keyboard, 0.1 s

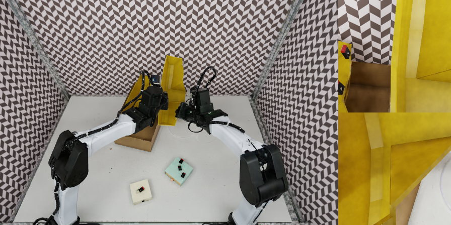R 37 664 562, -52 59 62, 79 61 9, 3. L -41 616 629, 19 31 93, 98 -7 -17, 43. Camera 870, 0 77 64, 100 0 0

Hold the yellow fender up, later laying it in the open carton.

R> s1 x3
